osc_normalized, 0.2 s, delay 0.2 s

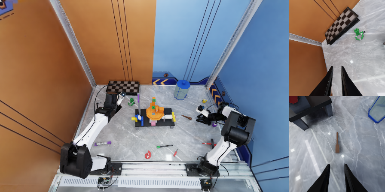R 342 -361 56, 31 58 -75, 86 -50 -3, 33. L 385 280 203, 77 14 -63, -36 -72 -60, 20. Camera -131 52 897, 64 1 -77, 1 -100 -1

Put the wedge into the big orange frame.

[0.010, 0.001, 0.009, -0.008, 0.000, 0.001, 0.29, 0.000, 0.000, 0.000, 0.000, 0.000, 0.000, 0.60]
